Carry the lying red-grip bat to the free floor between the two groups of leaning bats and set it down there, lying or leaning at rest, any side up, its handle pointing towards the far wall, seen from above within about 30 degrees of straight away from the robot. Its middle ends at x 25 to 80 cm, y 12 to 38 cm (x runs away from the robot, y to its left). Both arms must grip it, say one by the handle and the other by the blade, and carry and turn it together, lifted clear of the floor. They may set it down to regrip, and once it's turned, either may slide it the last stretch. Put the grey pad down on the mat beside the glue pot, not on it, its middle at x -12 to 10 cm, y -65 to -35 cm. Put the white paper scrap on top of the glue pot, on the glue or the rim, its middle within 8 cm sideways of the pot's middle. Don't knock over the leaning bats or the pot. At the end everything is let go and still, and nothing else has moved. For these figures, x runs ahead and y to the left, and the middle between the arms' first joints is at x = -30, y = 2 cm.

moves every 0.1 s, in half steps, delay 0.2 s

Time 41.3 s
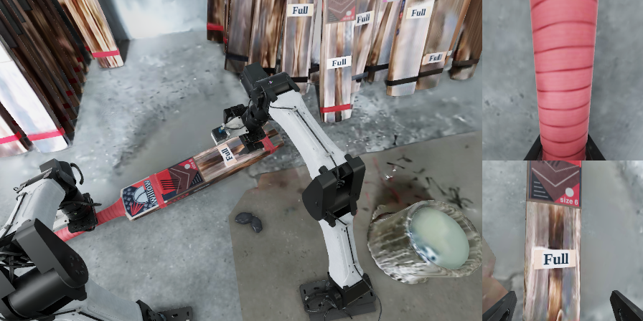C565 R490656341455589497452479585095 L383689286482597482454508588033

L484496511508486512490
L484496509508486512490
L484496509508486512490
L484496509508486510490
L484496509508486510490
L484496509506486509490
L484496509508486510490
R505500493494502497500 L484492509512486512490
R509498483491504494500 L484486509516486515490
R513498474485508491500 L486474508525488521490
R516490470484510489500 L486462508534488526490
R516488468482510489500 L486446508543490530490
R516486466482510489500 L488440512549494531490
R513490472485506491500 L489444516554496530490
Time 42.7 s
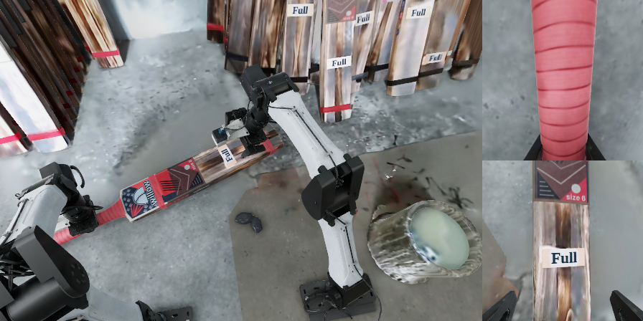C565 R492657338458590492454487588095 L383687284474596489453497588033

R510492479491504494500 L492450521556498528490
R506492487 L491456525558502527490
R504492491 L493458529560504527490
R503492492 L494458533562506526490
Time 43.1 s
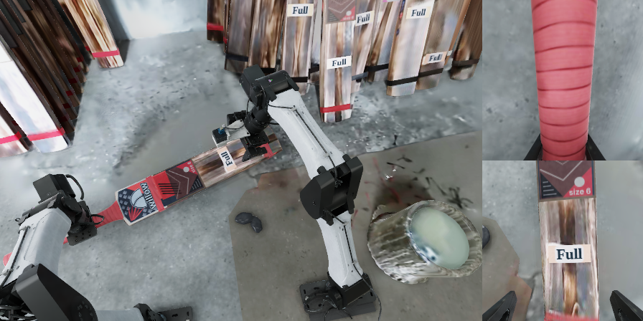C565 R493657336461591488456493590095 L383682281460591505454475585033

R501490492 L495456538564510528490
R501490492 L491448549568514531490
R501490494 L491438561571518535490
R500490498 L490432567571522535490
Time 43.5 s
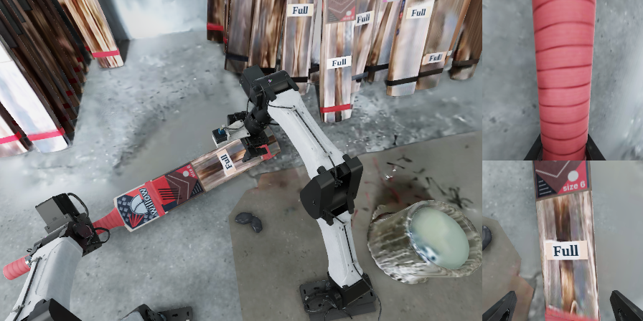C565 R493657335461591487457495590095 L384683275451585518455457579033

R500490500 L491430570570524537490
R500490500 L494430568569526535490
R500490500 L496432564567526534490
R500490502 L499430563563526534490
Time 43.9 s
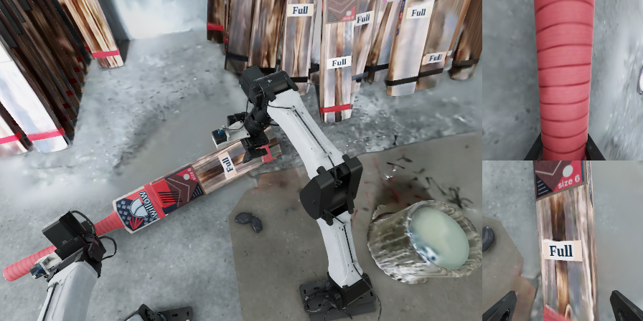C565 R493657335462591486457495590095 L384682275440573534463437569033

R500490502 L501428561561528533490
R500490502 L503426560559528533490
R500492500 L506426556555528532490
R500494500 L508428554551528532490
